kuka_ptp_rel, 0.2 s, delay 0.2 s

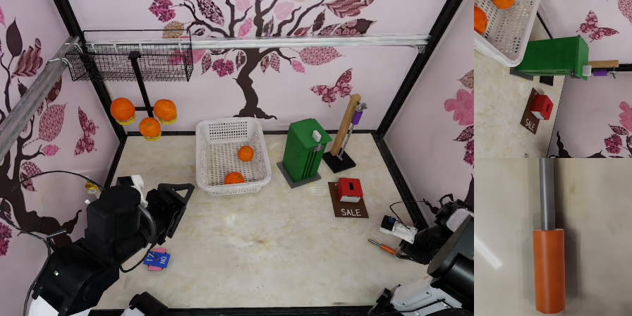R joints -44 87 45 -50 -12 -97, 188 -434 40, 14 16 -98, 80 -60 2, 36. L joints -31 39 69 -54 0 -78, 180 188 369, 77 -48 -42, 23 -39 89, 61. Camera -139 77 873, 65 -1 -76, -2 -100 -1

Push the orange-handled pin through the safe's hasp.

R: PTP_REL {A1 0.23, A2 0.72, A3 -0.96, A4 1.68, A5 -0.02, A6 0.26}
L: GRIP(60.3)
